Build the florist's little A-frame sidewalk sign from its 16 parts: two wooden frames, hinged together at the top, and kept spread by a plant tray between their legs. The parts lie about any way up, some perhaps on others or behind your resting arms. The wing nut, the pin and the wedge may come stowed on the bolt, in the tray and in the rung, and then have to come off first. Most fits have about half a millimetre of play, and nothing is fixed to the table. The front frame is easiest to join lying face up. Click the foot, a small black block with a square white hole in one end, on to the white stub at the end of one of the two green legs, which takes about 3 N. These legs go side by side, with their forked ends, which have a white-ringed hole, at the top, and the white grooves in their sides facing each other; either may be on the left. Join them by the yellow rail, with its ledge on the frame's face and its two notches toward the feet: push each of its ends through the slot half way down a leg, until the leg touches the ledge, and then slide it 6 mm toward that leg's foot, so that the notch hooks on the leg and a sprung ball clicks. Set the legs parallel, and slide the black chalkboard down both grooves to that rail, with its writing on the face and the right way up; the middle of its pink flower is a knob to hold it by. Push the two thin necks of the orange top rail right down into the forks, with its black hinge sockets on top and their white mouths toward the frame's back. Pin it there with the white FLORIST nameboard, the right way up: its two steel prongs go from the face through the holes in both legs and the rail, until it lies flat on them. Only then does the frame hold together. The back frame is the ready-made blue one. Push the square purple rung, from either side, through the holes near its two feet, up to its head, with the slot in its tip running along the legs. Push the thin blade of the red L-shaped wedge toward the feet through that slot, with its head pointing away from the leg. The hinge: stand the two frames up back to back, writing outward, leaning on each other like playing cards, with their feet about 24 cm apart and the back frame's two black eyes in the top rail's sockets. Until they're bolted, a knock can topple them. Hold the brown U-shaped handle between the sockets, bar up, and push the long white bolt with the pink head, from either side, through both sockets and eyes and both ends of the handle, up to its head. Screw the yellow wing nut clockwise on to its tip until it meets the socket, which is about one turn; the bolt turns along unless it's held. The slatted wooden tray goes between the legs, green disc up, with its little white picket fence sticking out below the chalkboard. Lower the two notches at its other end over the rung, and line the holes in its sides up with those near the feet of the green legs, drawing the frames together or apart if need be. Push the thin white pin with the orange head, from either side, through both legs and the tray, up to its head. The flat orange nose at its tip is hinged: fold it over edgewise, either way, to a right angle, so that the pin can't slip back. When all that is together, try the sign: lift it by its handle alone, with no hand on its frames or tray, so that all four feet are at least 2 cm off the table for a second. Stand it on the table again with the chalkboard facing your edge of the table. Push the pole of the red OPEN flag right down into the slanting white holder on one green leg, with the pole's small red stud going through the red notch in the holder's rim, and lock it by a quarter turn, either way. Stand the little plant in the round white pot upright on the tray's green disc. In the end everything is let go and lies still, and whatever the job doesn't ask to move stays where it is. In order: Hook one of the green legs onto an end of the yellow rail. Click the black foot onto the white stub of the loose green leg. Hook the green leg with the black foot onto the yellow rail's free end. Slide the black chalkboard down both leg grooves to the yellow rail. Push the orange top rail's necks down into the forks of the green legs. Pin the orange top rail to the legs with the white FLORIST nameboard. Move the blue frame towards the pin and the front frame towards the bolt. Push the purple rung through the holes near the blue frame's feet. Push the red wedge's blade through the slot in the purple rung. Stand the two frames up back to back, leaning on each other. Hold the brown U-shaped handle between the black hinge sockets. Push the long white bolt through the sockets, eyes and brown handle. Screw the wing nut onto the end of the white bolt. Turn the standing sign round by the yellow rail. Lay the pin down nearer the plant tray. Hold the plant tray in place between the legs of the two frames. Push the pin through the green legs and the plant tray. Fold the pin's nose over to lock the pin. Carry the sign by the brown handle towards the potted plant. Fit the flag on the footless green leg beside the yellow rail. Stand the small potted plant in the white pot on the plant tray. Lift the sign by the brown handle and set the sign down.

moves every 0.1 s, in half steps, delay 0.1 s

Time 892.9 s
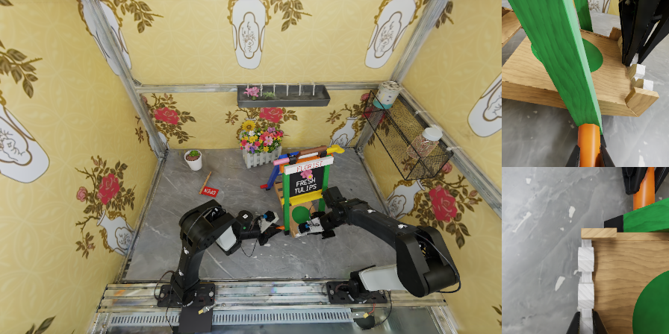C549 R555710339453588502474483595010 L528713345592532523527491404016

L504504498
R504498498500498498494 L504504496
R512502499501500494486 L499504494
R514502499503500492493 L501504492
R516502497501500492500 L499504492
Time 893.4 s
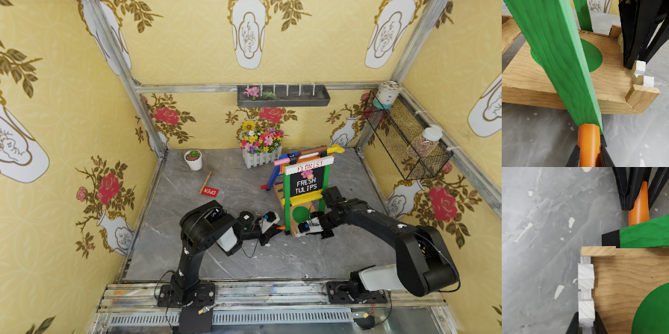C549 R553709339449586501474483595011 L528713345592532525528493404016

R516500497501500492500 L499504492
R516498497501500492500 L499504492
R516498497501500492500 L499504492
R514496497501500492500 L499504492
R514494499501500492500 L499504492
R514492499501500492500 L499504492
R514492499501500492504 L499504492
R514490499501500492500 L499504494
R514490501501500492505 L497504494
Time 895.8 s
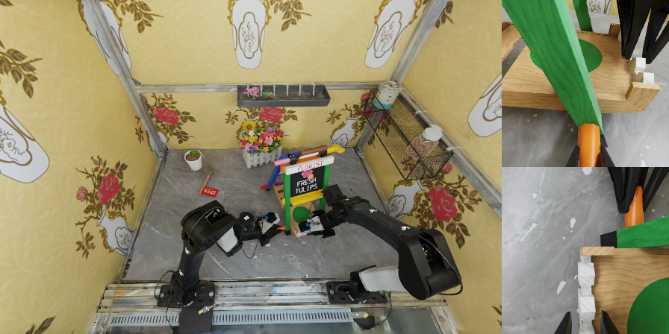C549 R554707339451587501473484595023 L529713345592531525528494404016

R504504502 L500502496
L500502496
L500504496
L500502496
L500502496
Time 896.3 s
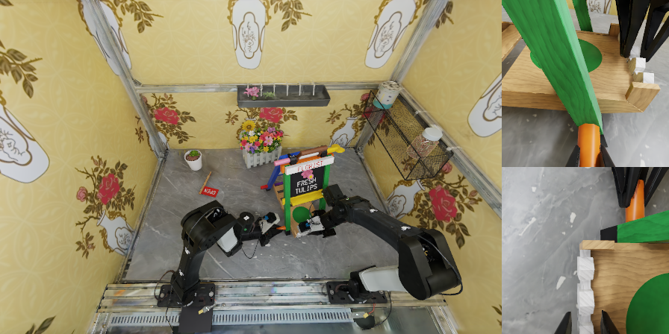C549 R555707339453588502473484595023 L529713345592531525528494404016

R498504500500500500495 L498502496498502500509
R498506500500500500495 L496502496
R500508500500500500495 L496502496
R500508500500502500495
R500510500498502500495
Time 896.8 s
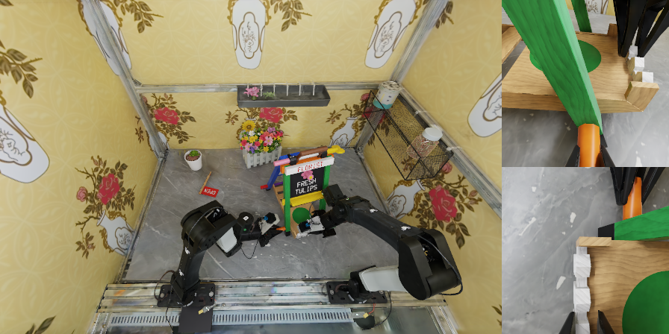C549 R555707339453588501473484595017 L528713344592531524527494404016

R500510498498500500495
R500508500500500500495
R498508502500500502495
R498506502502500502495
R498506502502500502495
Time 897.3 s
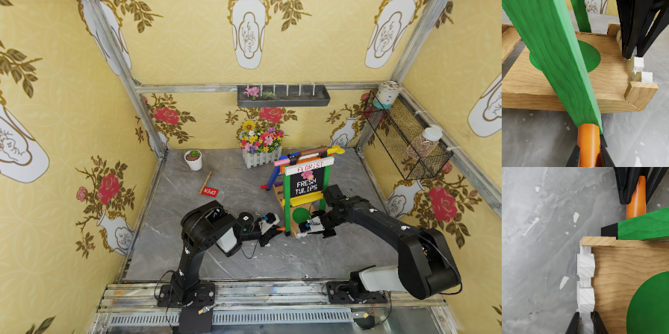C549 R555707338453588500473485595011 L528713344592531523527494404016

R498506502502500502495
R498504502502500502509 L500502500
R498502500
R500498500 L500502498
R500494498 L500502498
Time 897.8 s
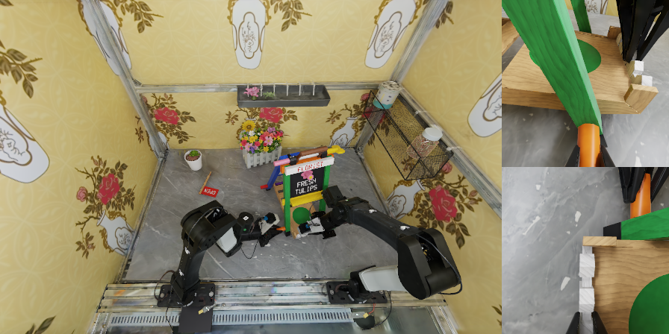C549 R555708338453588500472485595011 L528713344592531523527493404016

R500492496
R501492494 L500502498
R501490492 L500502496
R501490490 L501502494
R503488490 L501502494
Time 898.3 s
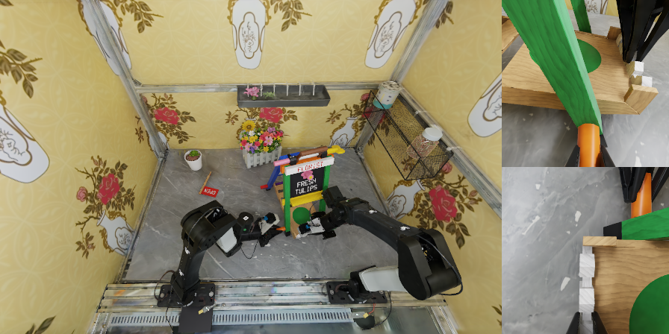C549 R555709338453588501472484595010 L528713344592531523527494404016

R503488490 L501502494
R501486490 L501502494
R501486490 L502502496
R501486492 L502502498
R501484494
R501486494
R500486496
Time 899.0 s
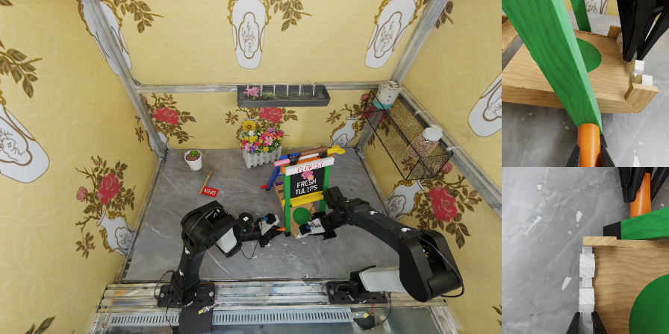C549 R555708337453588501472484595010 L528713343592531524527494404016

R500486498
R500486498
R500486498
R500486498
R498486500
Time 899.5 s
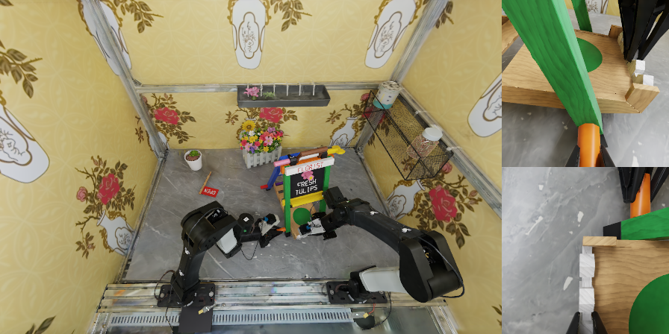C549 R555708337453588501472484595010 L528713343592531524527494404016

R498488502
R498488504 L498502504
R496490504 L496502504
R496490504 L497502506
R496492504 L497502506
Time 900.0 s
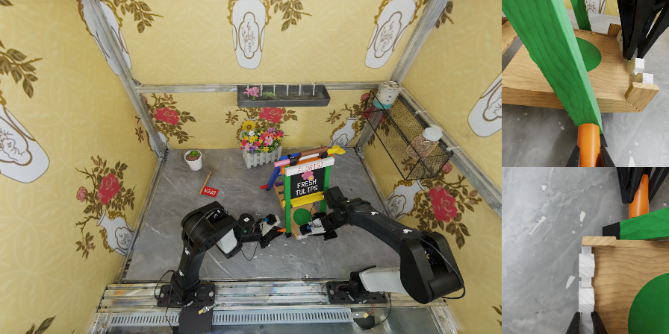C549 R555708337453588500472485595011 L529713342592531523527493404016

R496492504 L497502506
R497494506 L498502504
R497494506 L498502504
R496496504 L498502504
R496498504 L498502504
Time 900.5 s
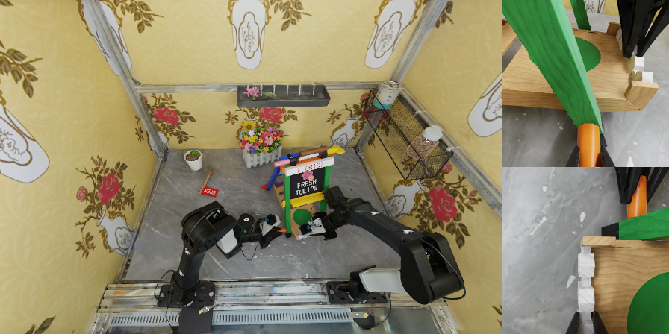C549 R555707336453588500472485595011 L529713342592531523526493404016

R498498502 L498500504
R498498502 L498500504
R498498502
R498498502
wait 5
R498498502500500500514
hold
R500504500498500498496
R505520494494500495495 L500500502
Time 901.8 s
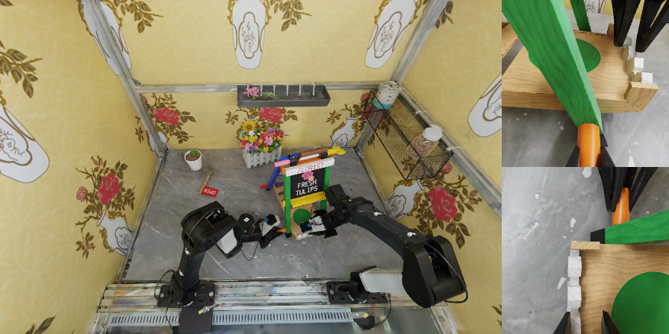C549 R554704339450586504473480594022 L529713342592531523526493404016

R509526489489502491496 L498500504
R509526489487502491500 L499500506
R509524489487502491500 L499500506
R509522491489502491500 L499500508
R507520491489502493500 L499500508
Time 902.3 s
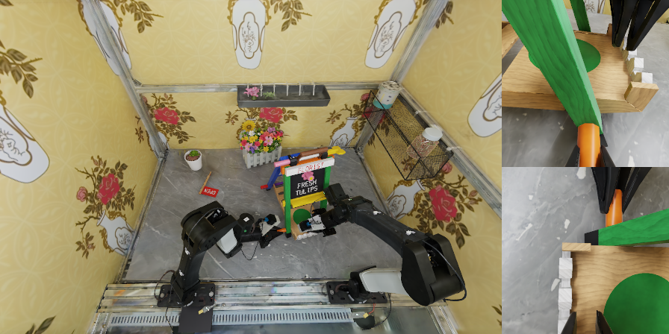C549 R554704340450586505473479594016 L529713342592531522526493404016

R507520491489502493500 L499500510
R507522491489502491500 L497500510
R507520493489502493500 L497500512
R507520491489502493500 L497500512
R509520491489502491500 L497500514
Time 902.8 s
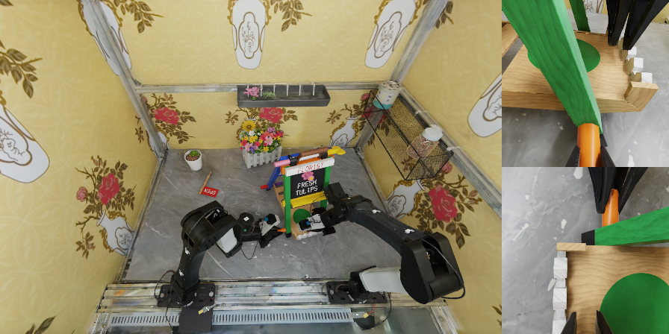C549 R553704341449586505473479594016 L529713342593531521525492403016

R509520491489502491500 L497500514
R509520491489502491500 L497500514
R509522487489502491500 L497500514
R511524485489502491500 L497500514
R511524485489502491500 L497500514
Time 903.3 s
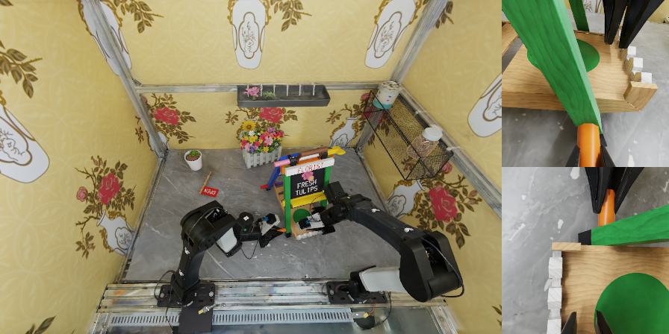C549 R553703342449586505473479594016 L529713342593531521524492403016

R511522487489502493500 L499500512
R511518489491502493500 L499500512
R509514491495500494500 L499500512
R507510491495500494500 L499500512
R505506492 L499500512
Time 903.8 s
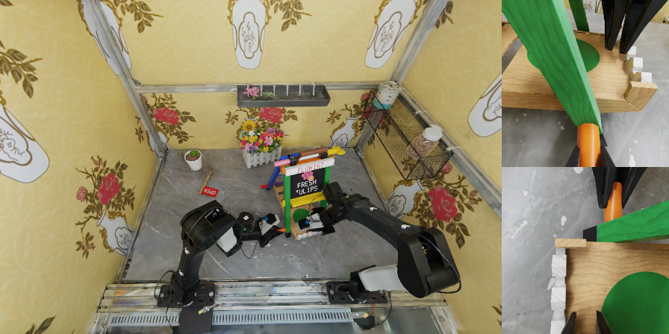C549 R554705341451587503473482595016 L529713342593531520524492403016

R503506492 L499500512
R501504494 L499500512
R501504494 L499500512
R501504494 L499500512
R503504494 L499500512
R501504494 L499500510
R501504494 L499500512
R501504494 L499500510
R504504496 L499500512
R502502496 L499500512
R502502496 L499500510
R505500488500500500500 L499500510
R508498481504500502500 L499500510
R510496473506500501495 L499500510
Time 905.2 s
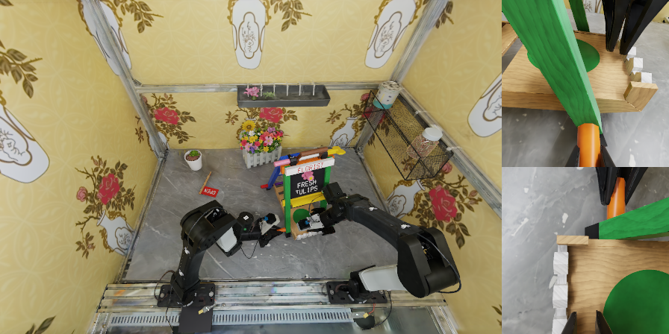C549 R554706341452588503473483595016 L529713342593531520524492403016

R511490467508500501495 L499500510
R513492463506498501495 L499500510
R513496461 L499500510
R512502459500498502500 L499500508
R512508455500498502500 L499500508
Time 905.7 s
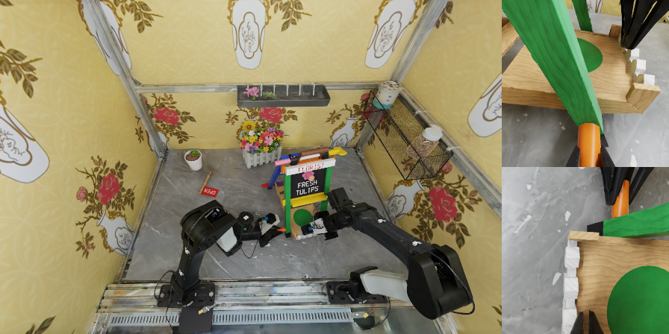C549 R556705338451586511474473593006 L529713343593531520524493403016

R511514461500498502494 L499500508
R503510486506496503494 L499500508
R495504512512496505500 L499498508
R493500531517496507500 L499498508
R490496541519496506500 L499500506
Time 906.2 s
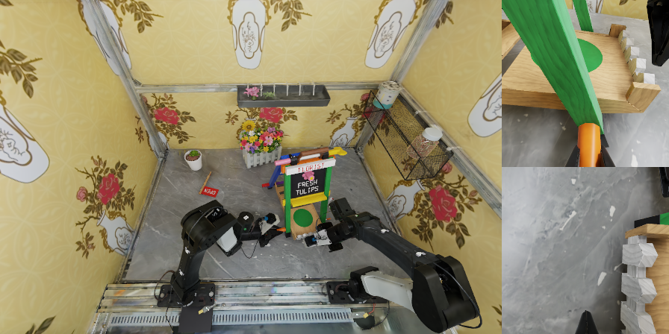C549 R559711328453588504474482595000 L529713343593531521524493403016

R486492547519496506500 L499498506
R484486548521496508500 L499500506
R484480548521496508500 L499498506
R484478546521498508500 L498500504
R486476545519498508500 L498500504
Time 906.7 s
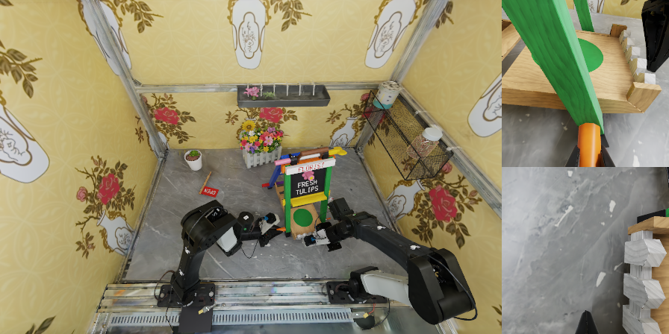C549 R559713329453588503474482595000 L529713343593531521525493403016

R484474546521498508500
R484474546521496508500
R484472548521496508500
R484472548521496508500
R482470550521496508500
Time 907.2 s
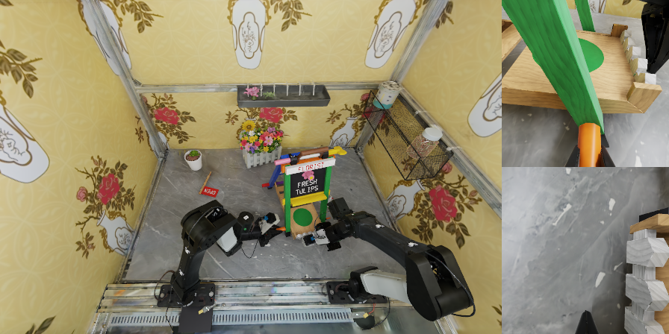C549 R559714330454589503474483595000 L528713344592531522525493404016

R483466554523496508500
R483466554523496508500
R482466552523498508500
R482468552523498508500
R482468552523498508500
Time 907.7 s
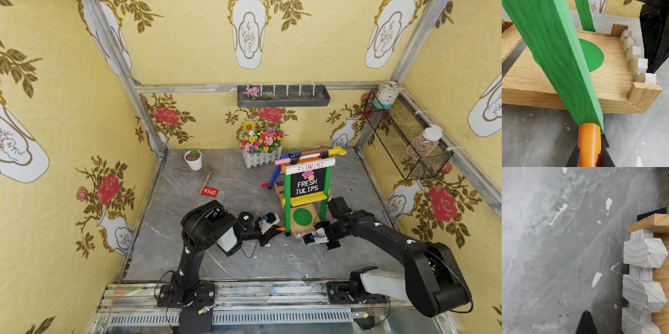C549 R559714331454589503474483595000 L528713344592531523526494404016

R482468552521496508500
R482468552521496508500
R482468550523496508500
R484468548523498508500
R484468546523498508500
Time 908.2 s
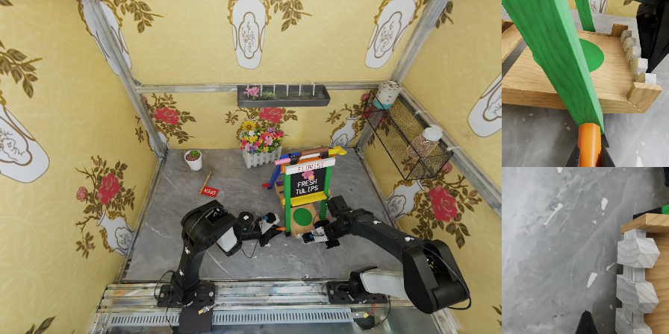C549 R558714332454589503474483595000 L528713344592531523526493404016

R484468546521498508500
R485470539519498508500
R488478527515498507500
R491486517510498505500 L502500496
R493490511506498503500 L503500492
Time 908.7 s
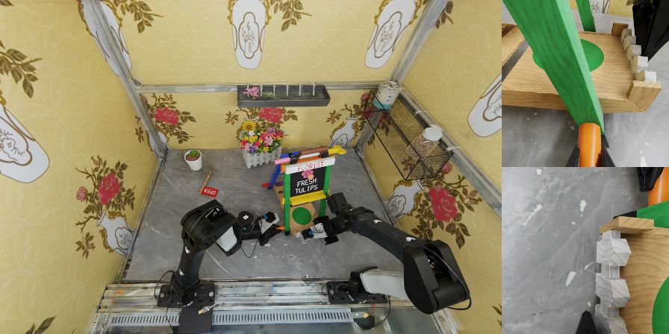C549 R557711336452587509474476594000 L528713345592531524527494404016

R495492508504498504500 L503500492
R495494506 L503500492
R495494506 L503500492
R495494506 L503500492
R497494506 L503500492
R496494504 L503500492
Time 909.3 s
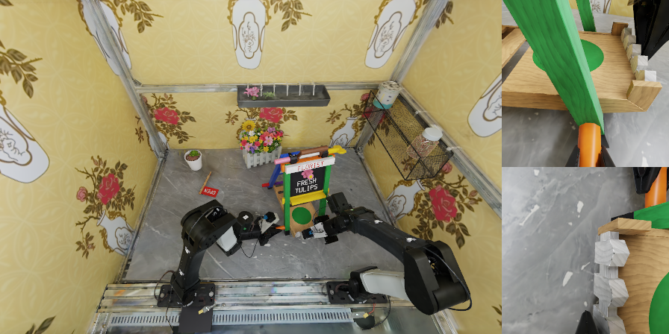C549 R557711337452587509474475593000 L528713345592531525528494404016

R496496504 L503500492
R496496504 L503500492
R496496504 L503500492
R498496504 L503500492
R498496504 L503500492
R498496504 L503500494
R498496504 L503500494
R498498504 L501500494
R498498504 L501500494
R498498504 L501500494
R498498504 L501500494
R500498504 L501500494
R500498504 L501500494
R500498504 L502500496
R498498504 L502500496
R500498504
R500498504
R509492493500502502500
R519486484500506504500
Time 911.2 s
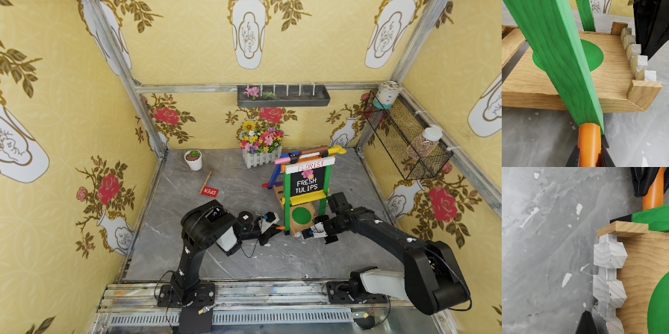C549 R557710337450586509474475593000 L528713345592531525528494404016

R537480483495516512500
R552484477487526517500
R568494478474536524500
R574502471465542531500
R574510473456548544500
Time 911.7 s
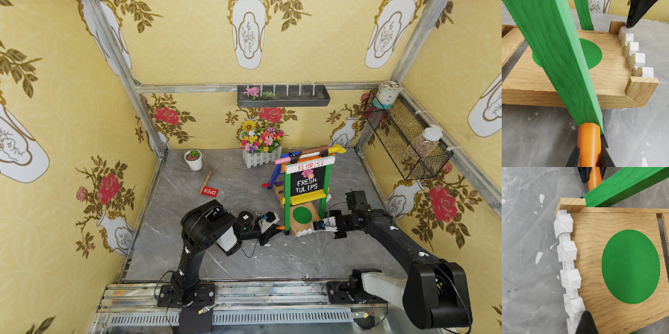C549 R566701343443578527494463593000 L528713345592531524528494404016

R566514478451550554500
R549520492451546562500
R535520505458544566500
R511520509463536559500
R497520510468532553500
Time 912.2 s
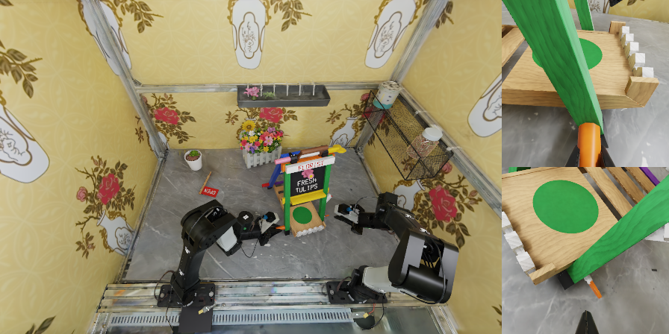C549 R584701352436565541532474591000 L528713345592531524528494404016

R483522512470526545500
R477528514469522539500
R473536512467520535500
R471542511467518535500
R471542492466514529500
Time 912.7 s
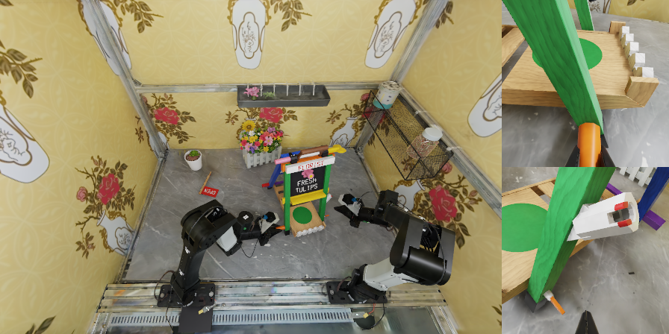C549 R586700363431551551549482585000 L528713345592531524528494404016

R476542474466510525500
R476544460464508521500
R474546454464506519500
R474550450461504517500
R473550448461502517500
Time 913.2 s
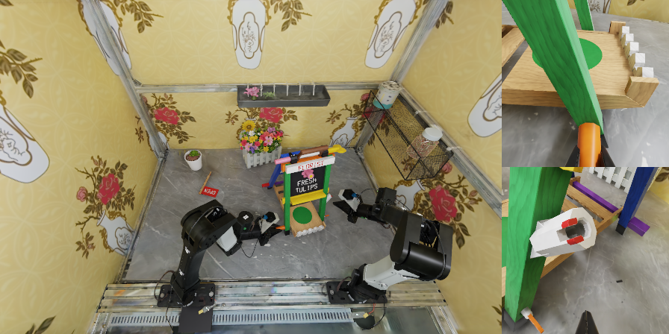C549 R586699367430547555554484583000 L528713345592531524528494404016

R478542454465502513500
R483530465473502510500
R490518475482500506500
R495510484488500503500
R499506492494500501500
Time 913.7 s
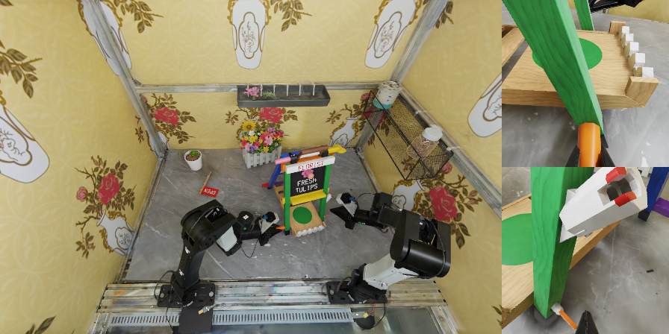C549 R583704362427549549555499584000 L528713345592531524528494404016

R502504498
hold
R504502502
R504500504
R502500504
R502500504
R502500504
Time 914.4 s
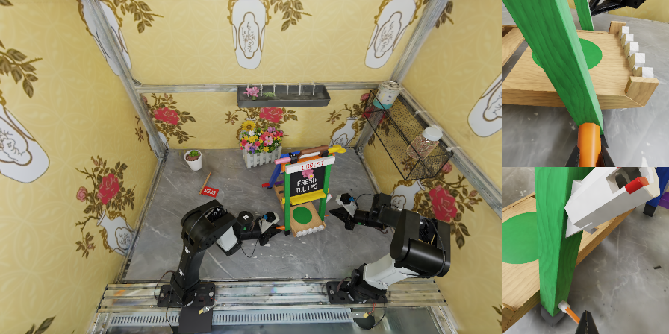C549 R582705361427549547555502583000 L528713345592531524528494404016

hold
R496506500
R490512497
R486518495
R483522493500498500500
R490520499
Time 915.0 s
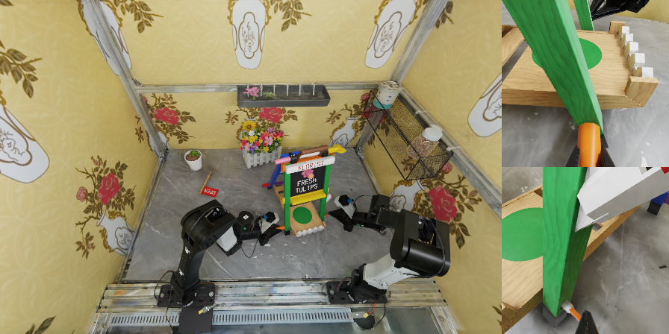C549 R581707360427550547554501584000 L528713345592531524527494404016

R494520503
R496520502
R496520502
R496520500
R496522500
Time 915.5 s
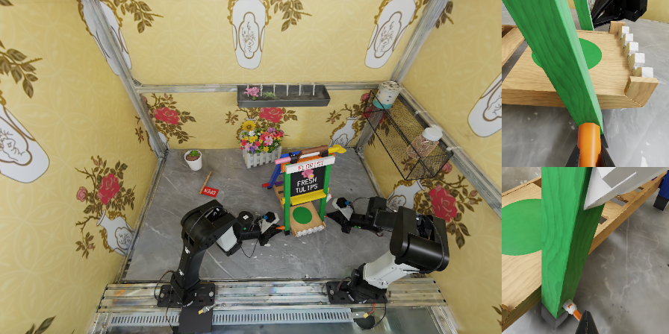C549 R580711360427550547554500584000 L528713345592531524527494404016

R498522498
R498520500
R496518498
R496516498
R494514497
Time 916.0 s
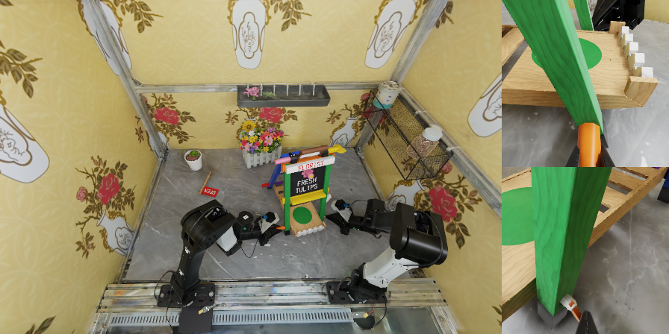C549 R580714359427550547554500584000 L528713345592531524527494404016

R492512497
R490508495
R488506495
R488504495
R488504495
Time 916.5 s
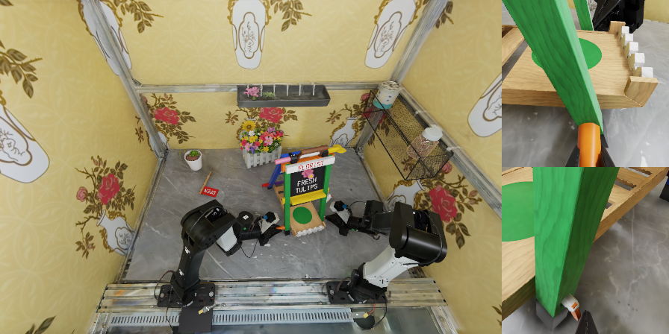C549 R579716359427550547554499584000 L528713345592531524527493404016

R490502495
R492502495
R491500493
R491500493
R495500494
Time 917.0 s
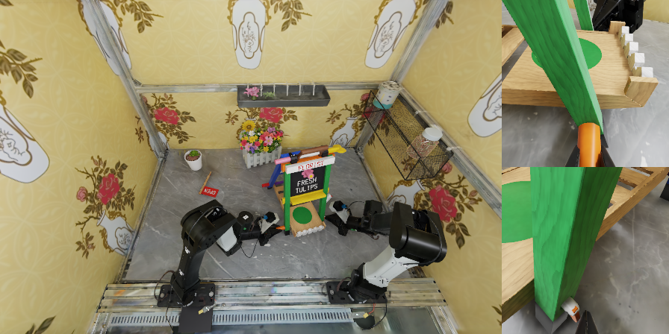C549 R579716360428550547554499584000 L528713345592531524527493404016

R500500496
R508498497
R514496501
R518496502
R514496503
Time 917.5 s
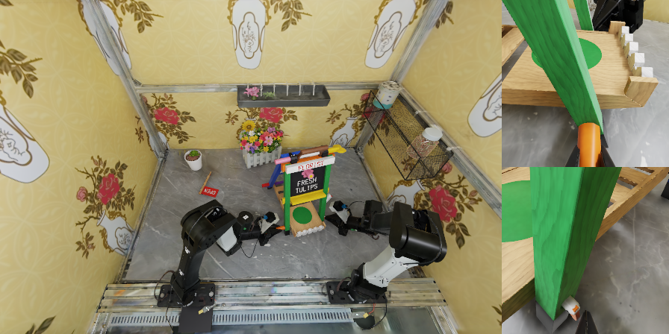C549 R579716359428551547554500584000 L528713345592531524527493404016

R514492505
R517490509
R521488510
R517488511
R511488507
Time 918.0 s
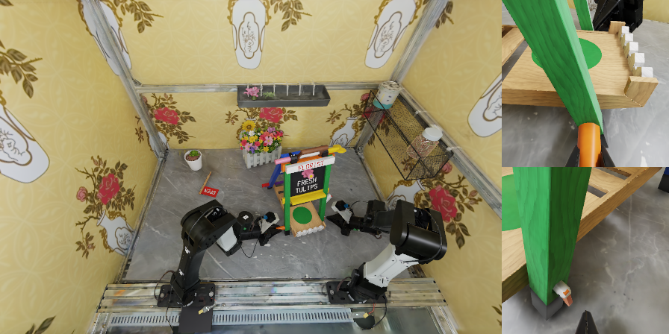C549 R582717359428552546554501584000 L528713345592531524527493404016

R505490506
R505490506
R505490508
R505488510
R503490508
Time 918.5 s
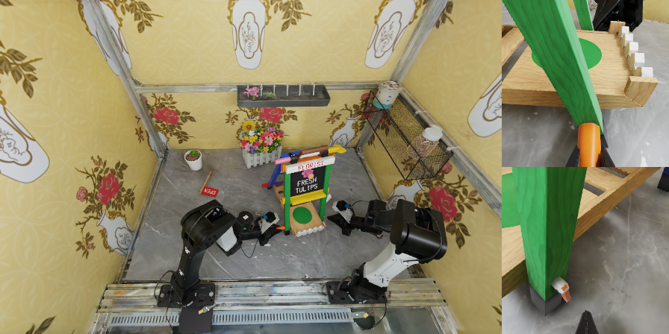C549 R583717359428552546554501584000 L528713345592531524527493404016

R501492506
R500496502
hold
hold
hold
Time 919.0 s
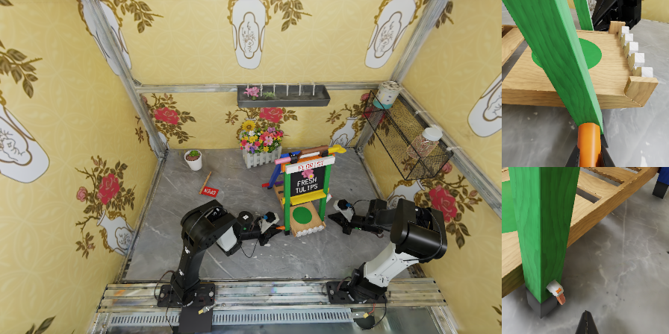C549 R583715360427550546554500584000 L528713345592531524527493404016

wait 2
R494504497
R488506495
R485508493
R483510489
R481508492
R481506494
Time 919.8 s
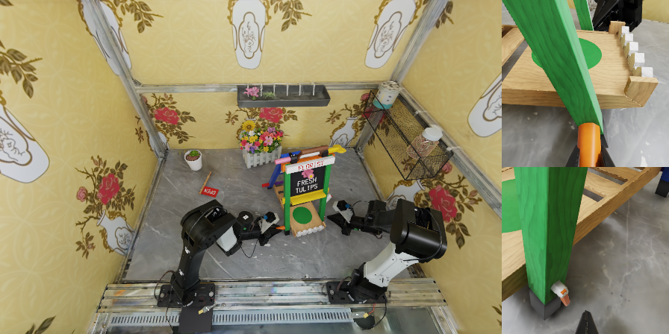C549 R582716359426549546554501584000 L528713345592531524527493404016

R486504495
R488502497
R490500497
R490498497
R490498497
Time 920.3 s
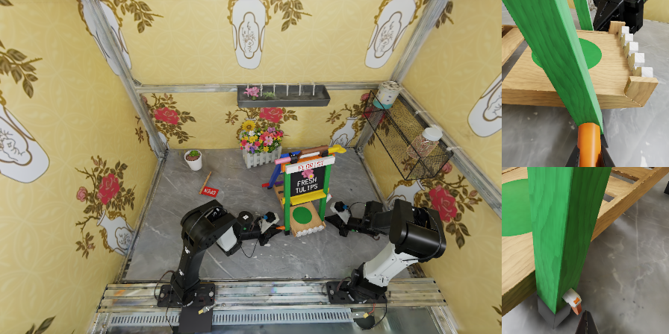C549 R579717359426549546554502584000 L528713345592531524527493404016

R490498497
R492498497
R494500497
R494500495
R494502495
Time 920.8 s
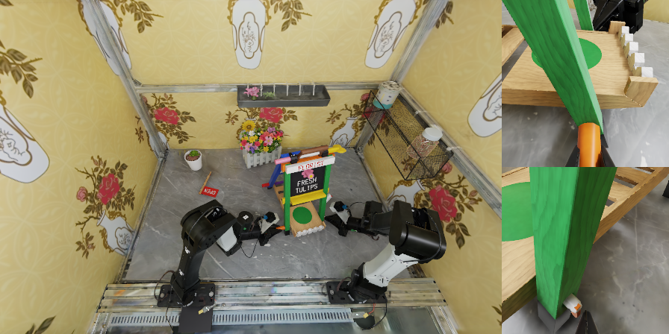C549 R579717359426549547554502584000 L528713345592531524527493404016

R494502495
R495502494
R495502494
R495502494
R495502494
